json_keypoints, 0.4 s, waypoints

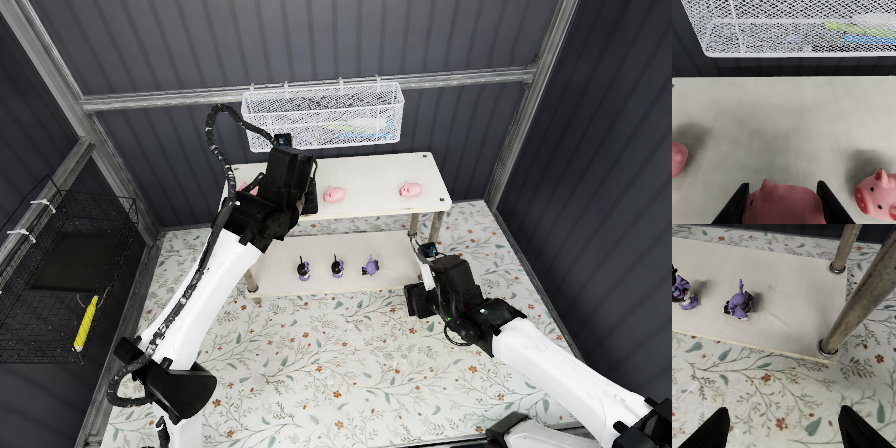R 320 -203 175, 75 13 -65, 18 -98 0, 71. L 448 59 393, 87 -6 -48, -6 -100 3, 42. Camera -120 10 874, 69 -4 -72, -10 -99 -4
{"right": {"points": [230.1, -219.1, 253.5, 311.6, -158.1, 175.2, 328.1, -247.8, 175.6]}, "left": {"points": [343.2, 66.1, 450.2, 446.5, 27.8, 393.4, 450.0, 89.4, 391.8]}}

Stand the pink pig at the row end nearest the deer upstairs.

{"right": {"points": [230.2, -218.8, 253.4, 311.6, -157.7, 175.1, 328.1, -247.7, 175.6]}, "left": {"points": [358.1, 66.1, 429.0, 460.9, 37.1, 367.2, 461.3, 95.0, 367.8]}}
